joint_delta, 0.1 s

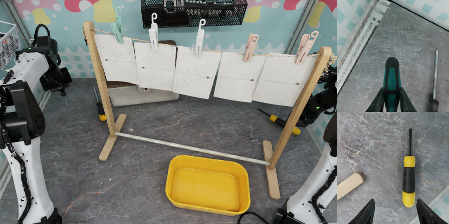R joints -31 113 92 -62 -20 -74, 371 -465 94, 26 23 -94, 68 -73 1, 61. L joints 9 132 122 -53 -9 -18, 547 419 110, 42 22 -88, 48 -88 1, 24. Camera -124 2 698, 67 -2 -75, -3 -100 0

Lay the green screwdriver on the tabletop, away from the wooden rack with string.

R498471490464507490501 L510593550528450418476
